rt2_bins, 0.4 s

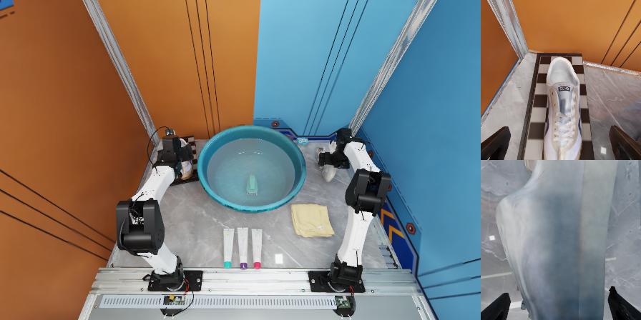R 509 -398 75, 30 -5 -95, -15 -99 1, 95. L 492 355 201, 81 22 -54, 26 -96 1, 95. Camera -124 57 882, 64 1 -77, 1 -100 0

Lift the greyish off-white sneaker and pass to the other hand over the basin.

0 129 128 122 128 128 128 1 128 128 130 128 127 128 1
